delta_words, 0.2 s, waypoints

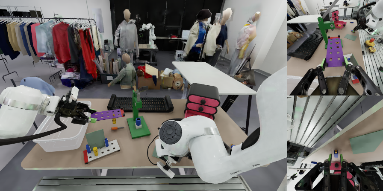R 210 560 413, 36 83 42, -74 -1 67, 32. L -240 432 521, 83 49 27, 31 0 -95, 71. Camera 589, 1 50 86, 100 -2 0

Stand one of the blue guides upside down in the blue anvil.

R right 4 down 10 away 4 tipright 1 L right 0 tipaway 0 close 40
